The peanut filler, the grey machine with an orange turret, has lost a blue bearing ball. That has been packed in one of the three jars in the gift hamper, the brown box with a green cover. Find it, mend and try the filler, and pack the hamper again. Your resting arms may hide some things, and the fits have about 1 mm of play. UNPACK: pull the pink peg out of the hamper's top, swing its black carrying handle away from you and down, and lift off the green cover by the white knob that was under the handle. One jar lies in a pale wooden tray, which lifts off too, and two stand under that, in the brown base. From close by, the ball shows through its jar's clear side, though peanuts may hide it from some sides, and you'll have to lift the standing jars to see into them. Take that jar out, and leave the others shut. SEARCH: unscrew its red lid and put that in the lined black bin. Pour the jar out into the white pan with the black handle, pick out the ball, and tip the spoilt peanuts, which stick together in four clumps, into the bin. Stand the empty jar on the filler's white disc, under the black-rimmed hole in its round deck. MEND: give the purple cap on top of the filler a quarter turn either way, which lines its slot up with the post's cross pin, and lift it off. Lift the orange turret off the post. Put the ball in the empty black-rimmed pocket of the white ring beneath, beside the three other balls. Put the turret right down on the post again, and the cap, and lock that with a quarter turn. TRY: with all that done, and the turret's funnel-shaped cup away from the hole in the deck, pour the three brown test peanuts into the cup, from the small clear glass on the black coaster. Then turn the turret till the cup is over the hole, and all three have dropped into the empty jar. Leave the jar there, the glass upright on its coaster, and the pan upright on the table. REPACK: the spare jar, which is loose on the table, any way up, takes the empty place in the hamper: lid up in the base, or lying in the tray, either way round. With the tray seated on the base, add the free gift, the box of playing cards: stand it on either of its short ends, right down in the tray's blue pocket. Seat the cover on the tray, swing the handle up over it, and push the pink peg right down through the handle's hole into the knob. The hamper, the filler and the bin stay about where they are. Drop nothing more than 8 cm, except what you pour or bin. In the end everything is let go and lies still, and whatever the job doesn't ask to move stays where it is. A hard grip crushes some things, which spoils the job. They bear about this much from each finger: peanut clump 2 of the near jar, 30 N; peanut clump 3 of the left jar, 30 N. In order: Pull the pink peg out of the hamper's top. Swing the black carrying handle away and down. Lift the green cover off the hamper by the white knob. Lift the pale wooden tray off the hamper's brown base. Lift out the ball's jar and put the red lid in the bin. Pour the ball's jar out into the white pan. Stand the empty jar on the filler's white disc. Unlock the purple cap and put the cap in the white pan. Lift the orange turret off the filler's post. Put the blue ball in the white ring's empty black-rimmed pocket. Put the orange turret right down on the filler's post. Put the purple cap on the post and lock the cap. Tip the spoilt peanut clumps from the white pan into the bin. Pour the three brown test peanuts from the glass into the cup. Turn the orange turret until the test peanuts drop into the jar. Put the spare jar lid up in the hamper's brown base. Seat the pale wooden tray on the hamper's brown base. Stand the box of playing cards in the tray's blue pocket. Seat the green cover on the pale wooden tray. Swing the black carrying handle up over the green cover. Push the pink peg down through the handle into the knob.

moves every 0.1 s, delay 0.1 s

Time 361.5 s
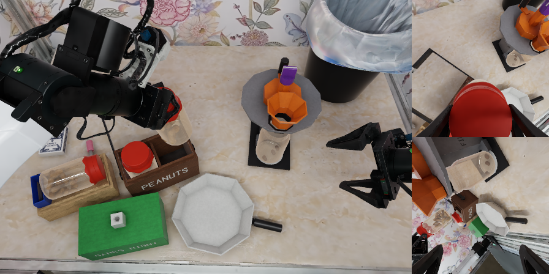C560 R560630313430564531537571440092 L475609336541578547584488446067

R512524485498496506500 L496511495494503511490
R509521485499496506500 L496513494494503510490
R508518486500496506500 L496514493494503509490
R509520485499498506500 L496513493495503508490
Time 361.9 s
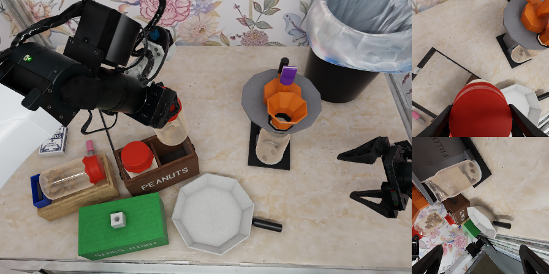C560 R568638310429564530538570440092 L475610336536582545583494444067

R507519486499498506500 L496513494495503507490
R502514487499498506500 L496511494495502506490
R501511488499498505500 L496513494495502505490
R499509489498499505500 L496514494495502505490
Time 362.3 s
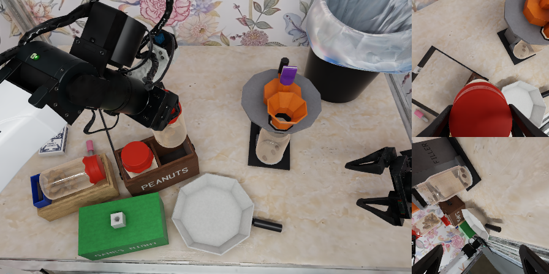C560 R573644309429563531538571441092 L475612336534583544582497442067

R498509489497499505500 L496515494496501505490
R498509489496499505500 L497517494495501505490
R498508489496500505500 L497518494495501505490
R496506490496500505500 L497520495495501504490
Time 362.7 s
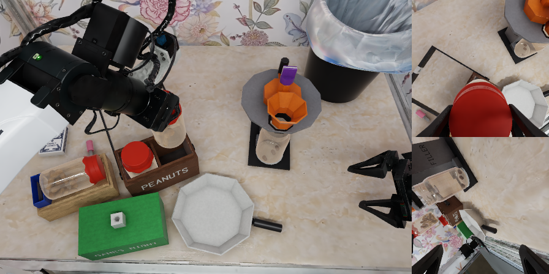C560 R575647308428563530539572443092 L475612336533584544581498442067

R494504490496500505500 L496522495495501504490
R492503491496500506500 L496520495495501503490
R492502491496501506500 L497515495496500503490
R492502491495501506500 L498511495497500502490
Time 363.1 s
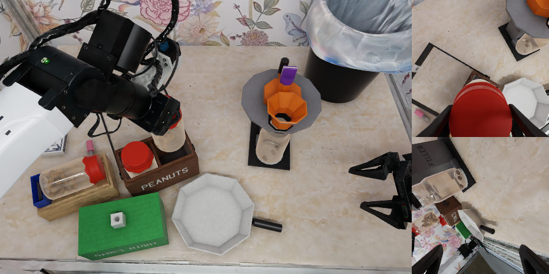C560 R576647308428563530540572443092 L475615336532585542581499441067

R492501491495501506500 L498510495497500502490
R493500493496501505500 L497510495497500502490
R494499495497501504500 L497510494496500502490
R496498497499501503500 L497508495497500502490
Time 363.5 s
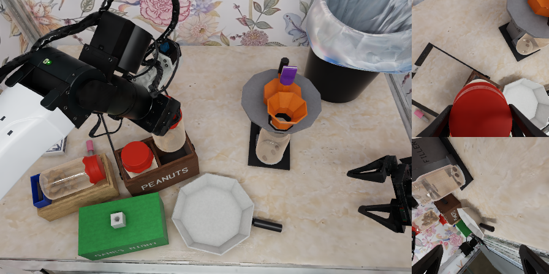C560 R574648306427562528538571441092 L475616336532585542581499441067

R497497499 L497505496
R498497501 L498504496
R499498501 L498502497
R500498501 L498501497
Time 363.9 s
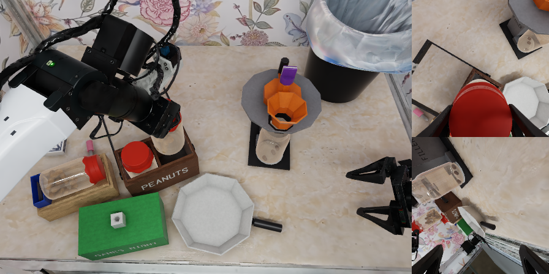C560 R574648305426561528536571440092 L474618335531586541581499441067

L499500498
hold
hold
hold
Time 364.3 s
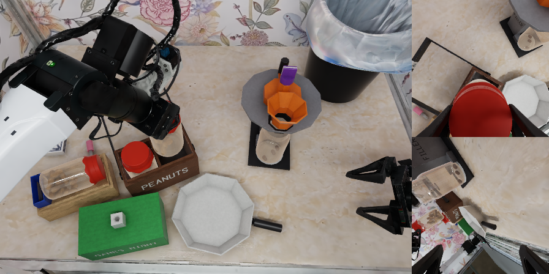C560 R574648305426560528535572440092 L474618335530587540581499441067

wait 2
L500499501
L500500501
L501502502
L502504502
L502506503
L502508504
L503506504
L503504505
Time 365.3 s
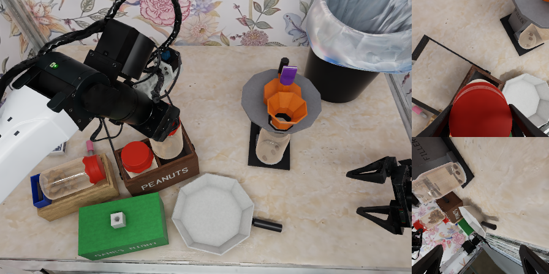C560 R574648305426561529536572440092 L474620335530587538581499441067

L503502505
L502501505
L502501504
L502501504
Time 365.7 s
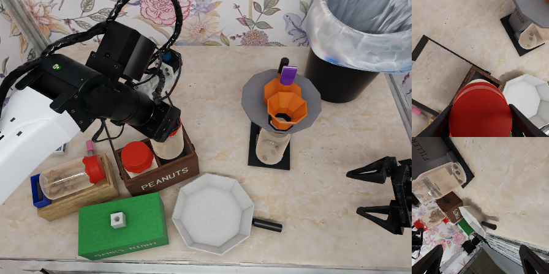C560 R574648305426561529536572440092 L474620335530587539581499441067

L502501503
L502500504
L502500503
L501500502
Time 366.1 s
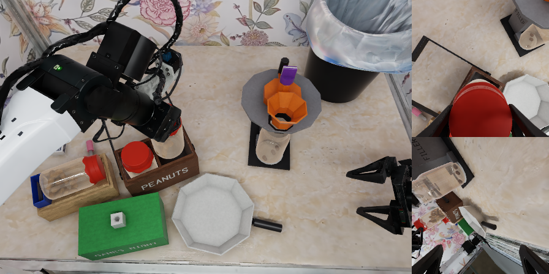C560 R574648305426561529536572440092 L474621335530587540581499441067

hold
hold
hold
hold
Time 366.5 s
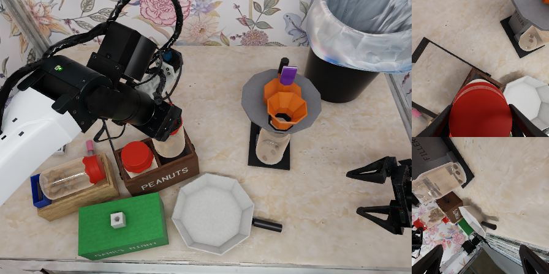C560 R574648305426561529536572440092 L474621336530586540581499441067

hold
L500500500500500499490
L500501500
L501502500
L501503500
L501506500
L500509500
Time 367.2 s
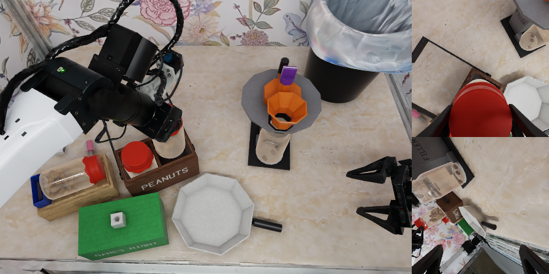C560 R574648305426561529536572440092 L475622336530587540581499441067

L500515500
L500518501
L500524500
L500526501
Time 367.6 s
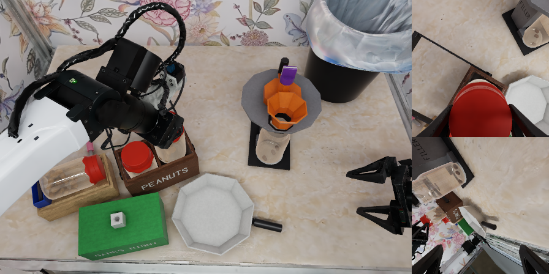C560 R574648305426561529536572440092 L475629335530587538581498441067

L500526501
L500522502
L500517502
L500512502
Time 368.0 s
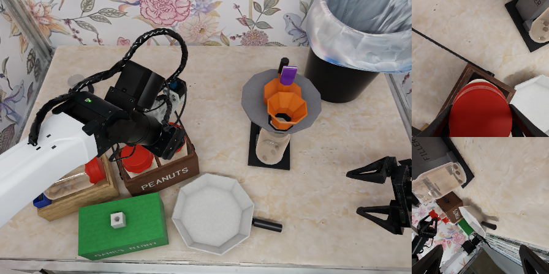C560 R574648305426561529536572440092 L475641335531587538580498441067

L500509502
L500507502
L500506502
L500505502
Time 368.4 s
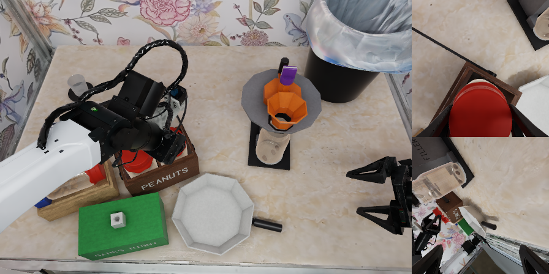C560 R574648305426561529536572440092 L475644335531587539580498441067

L500505502
L500505502
L500506501
L499506500
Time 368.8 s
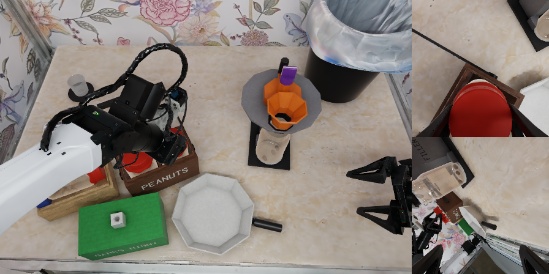C560 R574648305426561529536572440092 L475646336532586540580498441067

L499506500
L499506500
L499506500
L499505500
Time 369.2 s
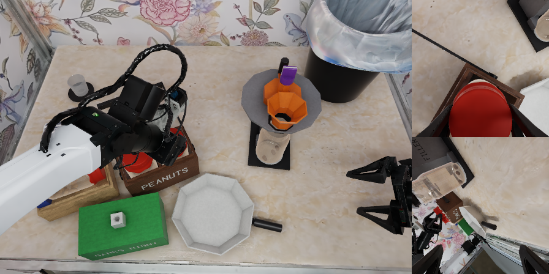C560 R574648305426561529536572440092 L475646336532586541580498441067

L499505500
L499505500
L499505500
L499505500
L499505500
L499505500
L499505500
L499505500
L499505499
L499505500
L499501500
L499498499
L499498499498499501514
L499498499498499501514
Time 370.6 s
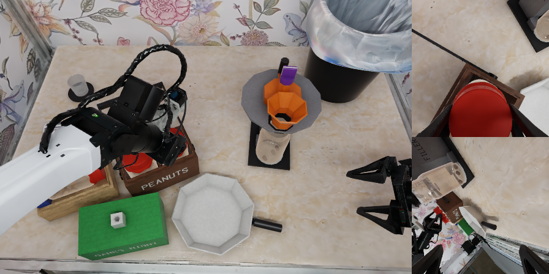C560 R574648305426561529536572440092 L475646336532585541580498441068

L499498499498500501511
L499498499
L499498500
L499497500
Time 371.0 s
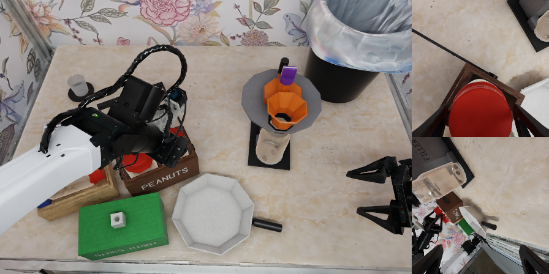C560 R574648305426561529536572440092 L475646335532586540580498441079

L500496500
L500496500
L498491498
L496485496
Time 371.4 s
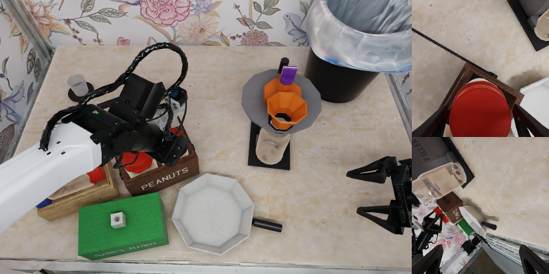C560 R574648305426561529536572440092 L475645335531587539580498441080

L494475493
L492467490
L489465488502498499500
L487466488502497499500
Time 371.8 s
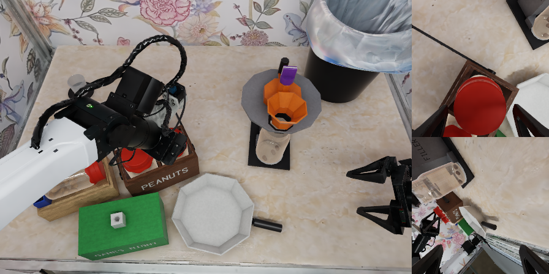C560 R574648305426561529536572440092 L474640334530587538581498441080

L481473487501494500500
L477479487500492500500
L466484485500488500500
L459485483500485500500
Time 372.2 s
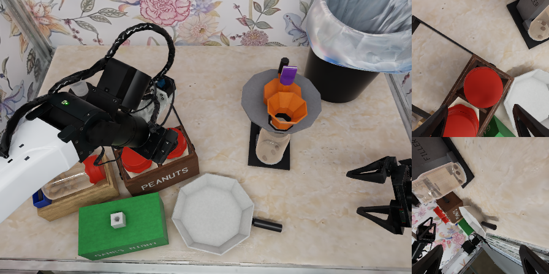C560 R574648305426561529536572440092 L469633331529587540583498444080

L463489485500486500500
L461497482498486501491
L459504481497485501491
L453507479497483501482
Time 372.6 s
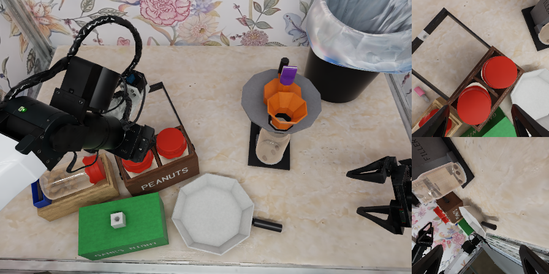C560 R574648305426561529536572440092 L458628328524586545590498456074

L466505483498487501482
L467504484499488501482
L465507484499488500482
L456510481498485500482
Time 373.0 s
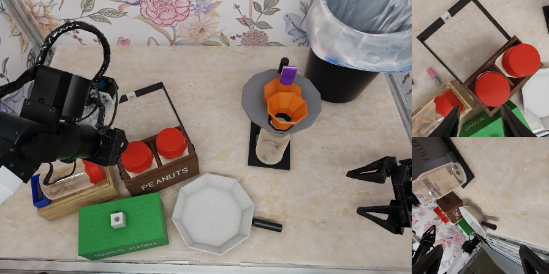C560 R574648305426561529536572440092 L445628324516587547595498470043

L467507483499488500482
L470508483499489500482
L468512482498489501487
L460515479497486501494
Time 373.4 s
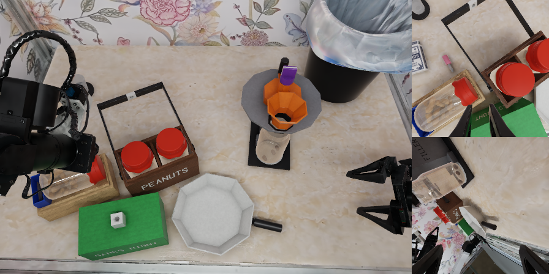C560 R574648305426561529536572440092 L435629321510587548598498482020

L471511482498490500500
L472512482498490500500
L470515481498489500500
L464519478497486501500
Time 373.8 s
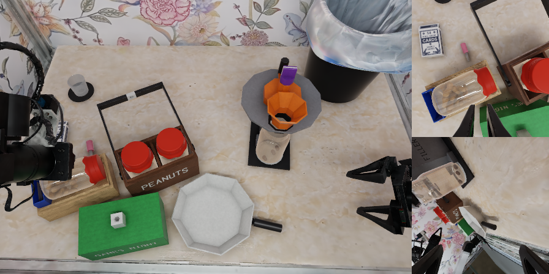C560 R574648305426561529536572440092 L423632316502588547600499498017

L464521477497486500500
L465522478497486500500
L467522480498487500500
L473521485499489500500
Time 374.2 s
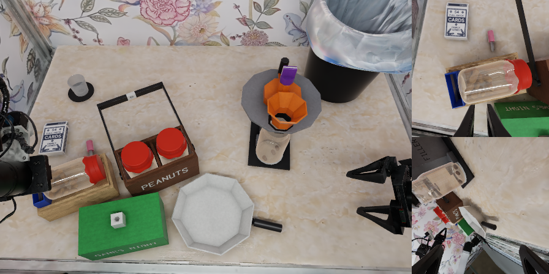C560 R574648305426561529536572440092 L410637310493590543598499518017

L479519491500491500500
L484516496501493500500
L487514498502494500500
L488513499502495500500
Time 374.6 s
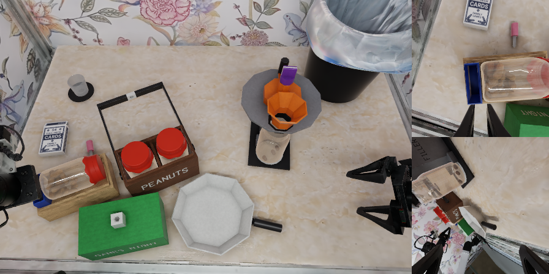C560 R574648305426561529536572440092 L402643305488591539595500531017

L491511500501497500500
L494510501501498500500
L495511501501498500500
L495512500
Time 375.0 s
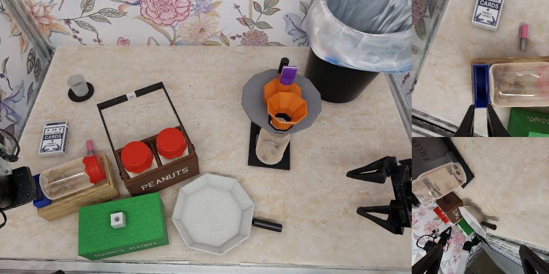C560 R574648305426561529536572440092 L399645305486591539594500534017

L494513500501497500500
L494513500
L496510501
L498508501
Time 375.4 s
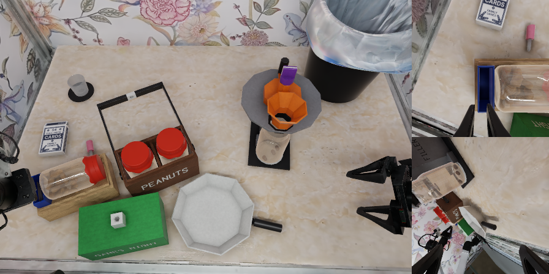C560 R574648305426561529536572440092 L398647305485591538593500537017

L500506501
L500505500
L501506500
L500506500
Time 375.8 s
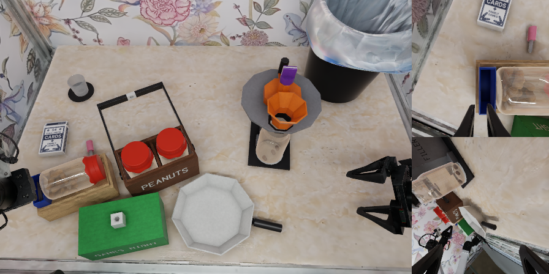C560 R574648305426561529536572440092 L397647305485591539593500537017

L501505500
L500502500
hold
hold
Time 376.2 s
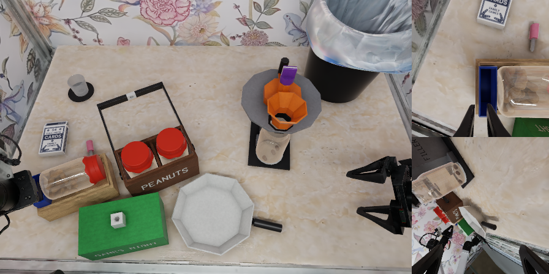C560 R574648305426561529536572440092 L397649305485591539593500537017

hold
hold
hold
hold
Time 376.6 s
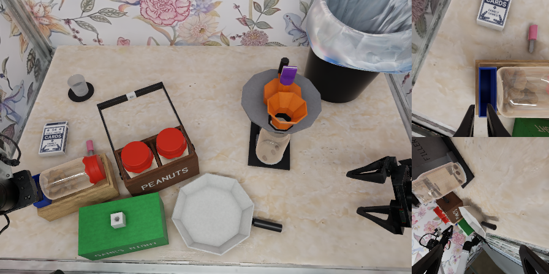C560 R574648305426561529536572440092 L397649305485591539593500537017

hold
L500502501
L499505502
L498511505
L496515507
L497513507
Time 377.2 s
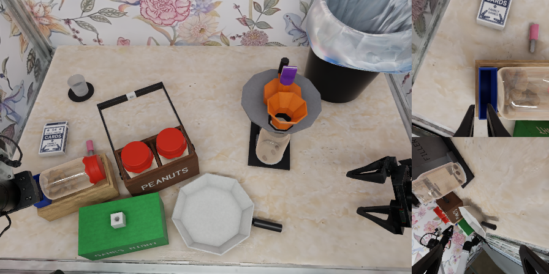C560 R574648305426561529536572440092 L397651306485591539593500537017

L496512508
L496510509
L496510508
L497509507
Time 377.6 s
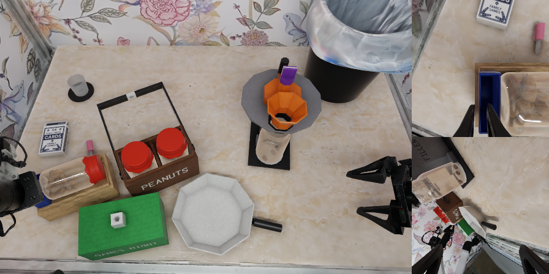C560 R574648305426561529536572440092 L396655307485591539593500537017

L497508506
L497508506
L497509506
L498507505
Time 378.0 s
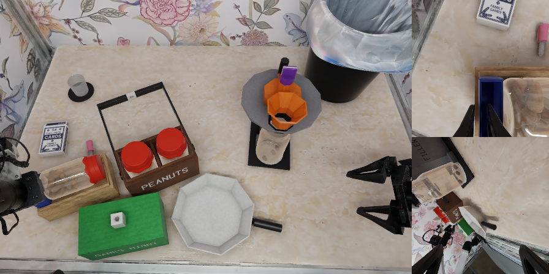C560 R574648305426561529536572440092 L396657308485591539593500537017

L498506504
L498505503
L499505503
L499504502
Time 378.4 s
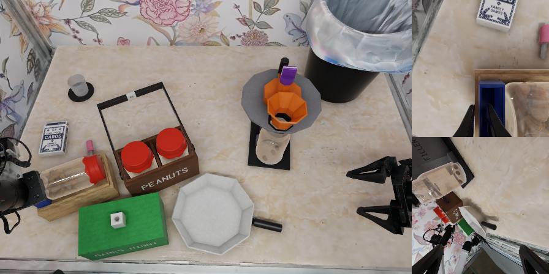C560 R574648305426561529536572440092 L395658309485590540593500537017

L500503501
L500503501
L500503501499500499484
L500503500499500499484
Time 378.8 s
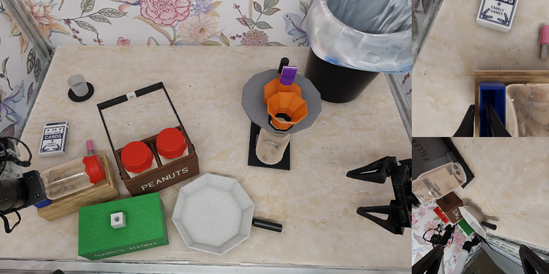C560 R574648305426561529536572440092 L395659310485591540593500537005

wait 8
L500499500
L500497500
L500491500
L500486500
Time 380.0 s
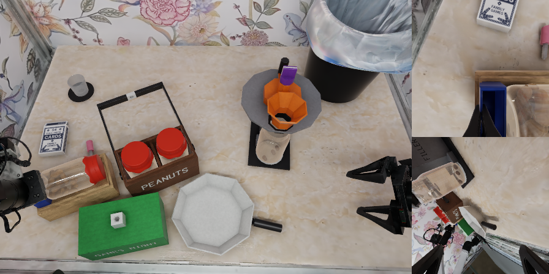C560 R574648305426561529536572440092 L395659310485591540593499537003

L500477499
L500469499
L499459501503500501498
L497451505505499502498
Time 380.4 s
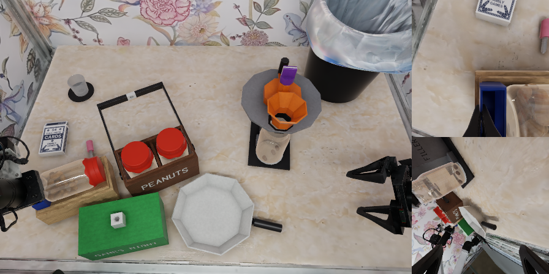C560 R574648305426561529536572440092 L396657308487593535593499536003

L498441504506499503498
L499433503506499503498
L503425501506499502498
L508420499505500502498
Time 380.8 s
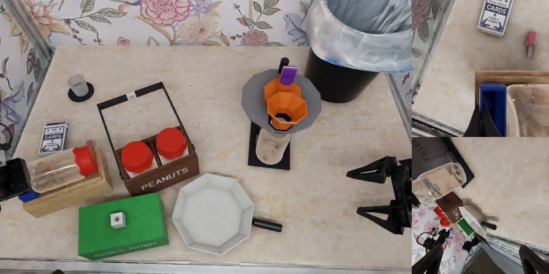C560 R574648305426561529536572440092 L395643309486592536593500536003

L520424501504499501498
L530431502
L538450504500497498498
L538463504500494498498
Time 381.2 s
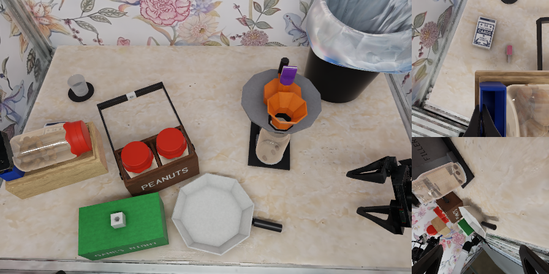C560 R574648305426561529536572440092 L402619313486591540595501531003

L535471504500492498498
L535476506502490499498
L535477509504490500498
L536478511506489500498
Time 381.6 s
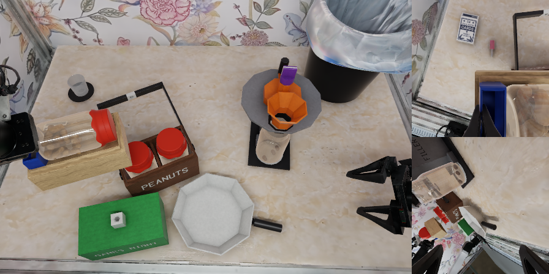C560 R574648305426561529536572440092 L415616315488593535595501530003

L523480508506490500498
L522481509507489500498
L525481509508489500498
L533481511508491501498
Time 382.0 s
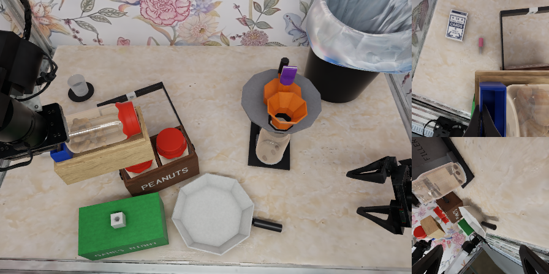C560 R574648305426561529536572440092 L427615318485593533594503534003

L538483513509492499498
L534485512509491499498
L523485509509491499498
L517488508509491500498
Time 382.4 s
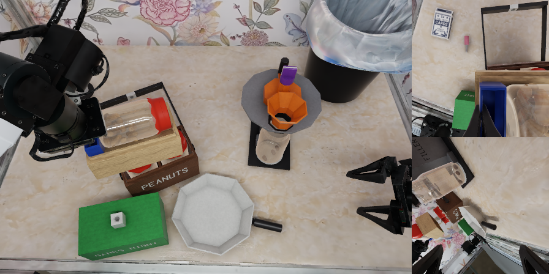C560 R574648305426561529536572440092 L440615321486593533595503533003

L513490507509491500498
L508489506509493500498
L505492506509494499498
L503494506509495499498
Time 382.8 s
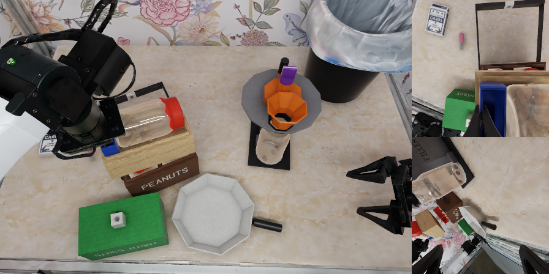C560 R574648305426561529536572440092 L446617321484593532593503536003

L501496506509495499498
L500496505509496500498
L499494506509496500498
L499492506510496499498
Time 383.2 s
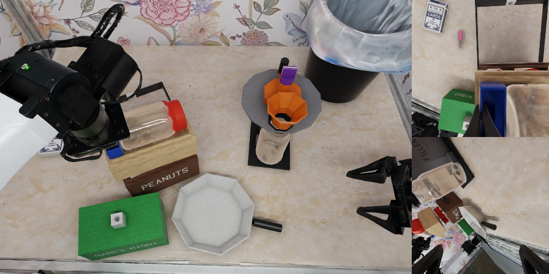C560 R574648305426561529536572440092 L446621321483594531593504538003

L498491506510496499498
L498491504509497499498
L497490503509497499498
L498487503510497499498
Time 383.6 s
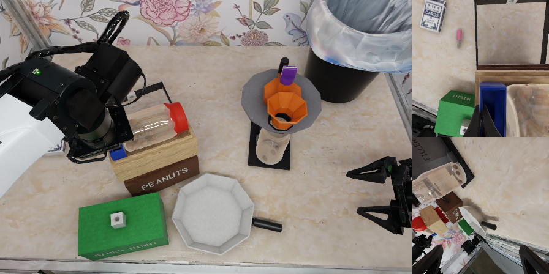C560 R574648305426561529536572440092 L447624322483593531592504538003

L498484503510498499498
L498481503510498499498
L497480503510498499498
L497480502510498499498
